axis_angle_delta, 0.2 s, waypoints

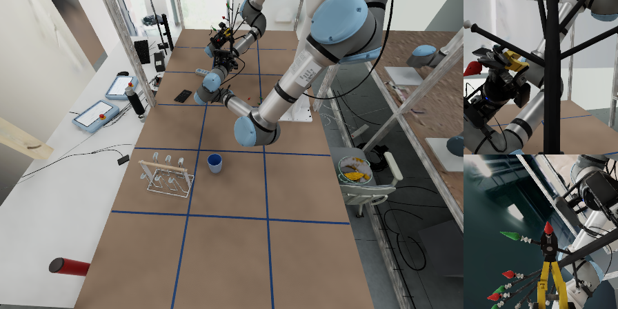R 437 -125 451, -20 84 50, -60 30 -74, 31. L 421 18 369, -26 -95 -17, -96 26 0, 16. Camera 373 1108 1006, 2 -57 -82, -100 -4 0

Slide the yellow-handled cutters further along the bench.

right position: -0.1 -0.2 -0.1; rotation: -0.99 0.04 -0.09 0.4; gripper: 0.0
left position: 0.0 0.0 0.0; rotation: 0.05 0.95 -0.32 0.1; gripper: 0.0
